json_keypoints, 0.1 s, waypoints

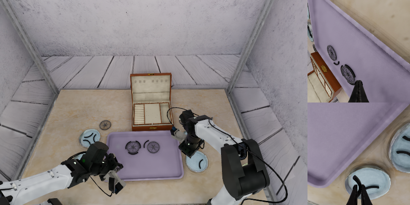R 266 -228 65, 1 0 -100, 69 -72 1, 7. L 204 86 63, 33 -56 -76, -38 66 -65, 0. Camera -120 -51 869, 66 -2 -75, -1 -100 1
{"right": {"points": [264.8, -228.1, 185.3, 256.7, -218.3, 65.3, 275.4, -237.8, 65.4]}, "left": {"points": [164.6, 153.5, 154.1, 200.2, 92.5, 56.6, 207.7, 79.3, 69.7]}}

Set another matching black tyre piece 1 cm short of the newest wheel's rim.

{"right": {"points": [288.1, -193.1, 187.4, 279.4, -185.2, 67.5, 295.0, -202.0, 67.4]}, "left": {"points": [164.3, 153.0, 155.2, 200.2, 92.5, 57.5, 207.8, 79.3, 70.5]}}
